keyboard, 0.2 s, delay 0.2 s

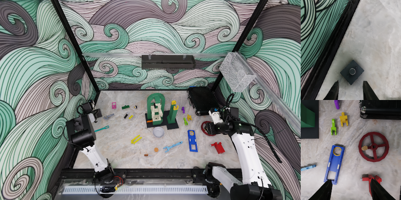R 377 697 363, -6 88 47, 99 0 14, 60. L -440 838 566, -23 72 65, 94 0 33, 37. Camera 887, 0 76 64, 100 0 0

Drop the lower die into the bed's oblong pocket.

L> a1 f4 w3
